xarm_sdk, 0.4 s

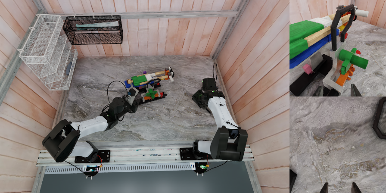R 294 -331 110, 40 -1 -92, -71 -64 -30, 30. L 302 28 160, 70 -66 -27, -68 -73 0, 35. Camera -148 -5 966, 49 0 -87, -2 -100 -1
right.set_servo_cartesian([294.2, -330.7, 109.6, -161.7, -15.1, -52.8])
right.set_gripper_position(275)
left.set_servo_cartesian([302.3, 27.8, 160.1, 179.8, -74.5, -43.0])
left.set_gripper_position(324)

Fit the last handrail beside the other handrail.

right.set_servo_cartesian([283.3, -416.4, 88.9, -179.4, -3.4, -41.5])
right.set_gripper_position(280)
left.set_servo_cartesian([302.4, 27.8, 160.1, 179.9, -74.5, -43.0])
left.set_gripper_position(314)
